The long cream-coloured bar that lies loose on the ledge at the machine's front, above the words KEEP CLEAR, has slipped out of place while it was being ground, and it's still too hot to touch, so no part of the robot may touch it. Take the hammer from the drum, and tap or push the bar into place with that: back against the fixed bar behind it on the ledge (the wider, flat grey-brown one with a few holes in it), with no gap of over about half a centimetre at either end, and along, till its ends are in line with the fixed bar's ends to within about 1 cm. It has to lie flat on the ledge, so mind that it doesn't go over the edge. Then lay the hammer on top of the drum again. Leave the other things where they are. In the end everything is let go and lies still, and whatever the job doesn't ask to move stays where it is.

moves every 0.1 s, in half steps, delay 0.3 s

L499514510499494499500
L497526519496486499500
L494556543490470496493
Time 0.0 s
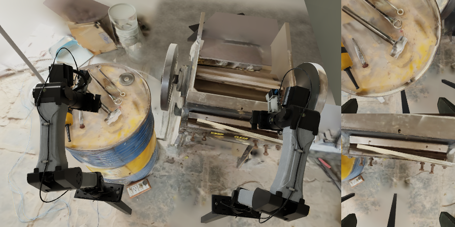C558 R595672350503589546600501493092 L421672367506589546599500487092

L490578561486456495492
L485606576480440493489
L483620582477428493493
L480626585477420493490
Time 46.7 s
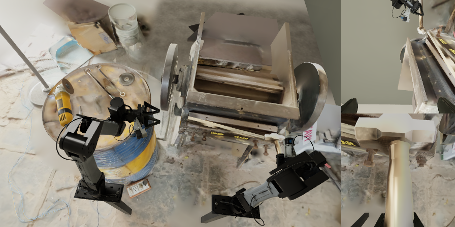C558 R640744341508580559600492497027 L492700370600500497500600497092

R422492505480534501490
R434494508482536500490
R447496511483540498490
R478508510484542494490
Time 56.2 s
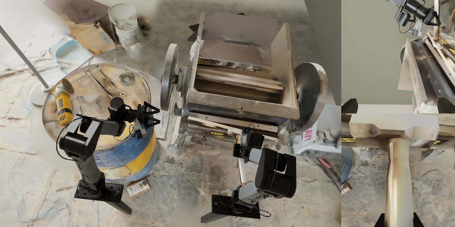C558 R597755353506588546599501486027 L492700370600500497500600497092

hold
hold
hold
hold
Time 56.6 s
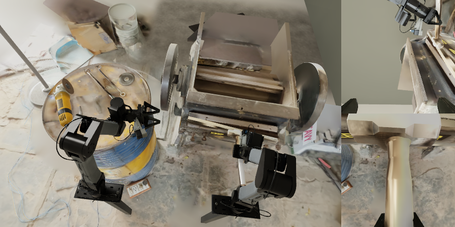C558 R597756352506589545599501486027 L492700370600500497500600497092

R502498504
R502498504
R502496504
R502496504
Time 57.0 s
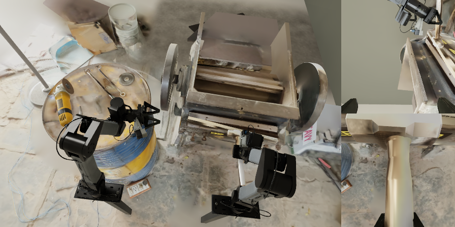C558 R597756352506589544599501486027 L492700370600500497500600497092

R502496504
R505496512506500500490
R508494518507500498490
R513496528510500498490
R516494536515500498490
R519492539515502498490
R519488539517502499490
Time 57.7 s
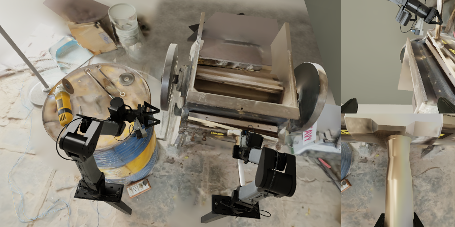C558 R597757352506589544599500487027 L492700370600500497500600497092

R519484536515502498490
R519482542518502498490
R522478547521502498490
R521476548520502499490
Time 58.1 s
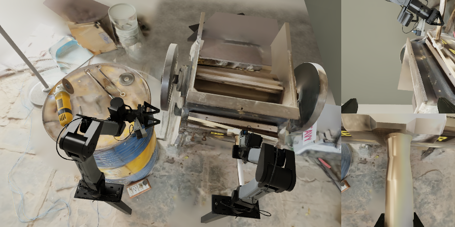C558 R597759353506589546599500489027 L492700370600500497500600497092

R524472554521502498490
R524468560524504497490
R524466560525504496490
R526460558525504496490
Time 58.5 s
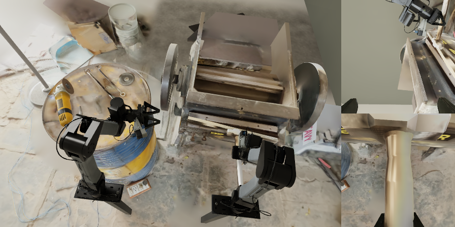C558 R597761353505589546599500490027 L492700370600500497500600497092

R524458557524504497490
R523458555524504497490
R523458555524504497490
R523458555524504497490
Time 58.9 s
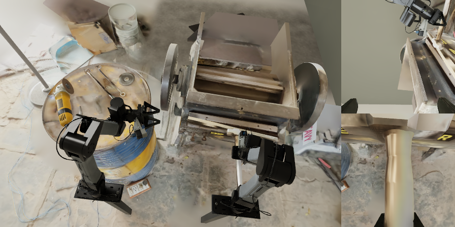C558 R597762353505588546599500490027 L492700370600500497500600497092

R523458553522504496490
R522458550521504498490
R519462544517504496490
R518466540514504496490
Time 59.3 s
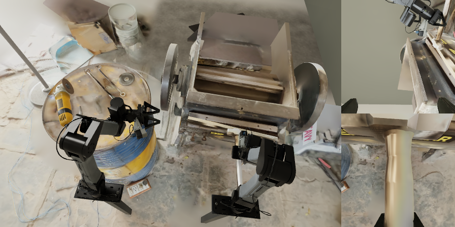C558 R598762354505588548600500490027 L492700370600500497500600497092

R518466540514504496490
R516468536514504496490
R514472532511504497490
R513474525511504497490
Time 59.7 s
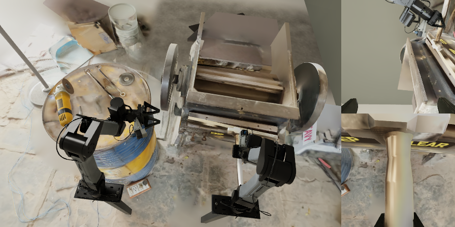C558 R598762356505587550599501490027 L492700370600500497500600497092

R509478519508502497490
R508484510506502497490
R508486510506502497490
R508486510506502497490
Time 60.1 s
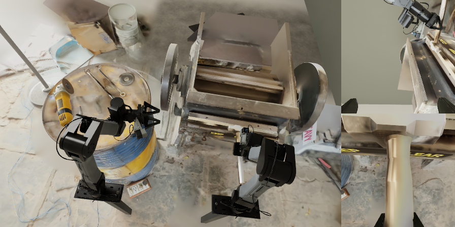C558 R599760359505585553599500489027 L492700370600500497500600497092

R508486510506502497490
R508486510
R508486510
R508486510
R508486510
R508486510
R508486510
R511460524514502494490
R517434537522502490490
R509422529518502492490
R502418518511502494490
R483404501501502499490
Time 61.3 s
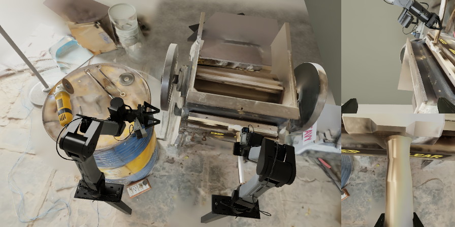C558 R599758359506584553599500489027 L492700370600500497500600497092

R464402481490500502490
R423408469486494525490
R388418472487486545490
R364424477488484564490
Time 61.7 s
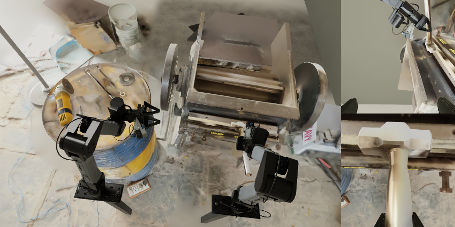C558 R600743362509582557599499486027 L492700370600500497500600497092

R349418485490482574490
R337416490493480582490
R328416490495478587490
R318426487492476590490
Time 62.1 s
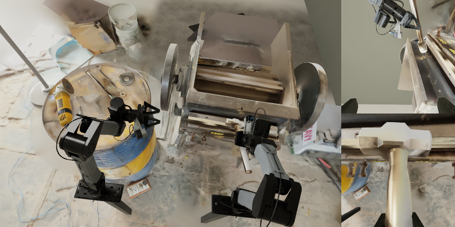C558 R588727358492585552598517487027 L492700370600500497500600497092

R310436477486472593490
R305452475483470593490
R305458475482470594490
R306476467478466593490
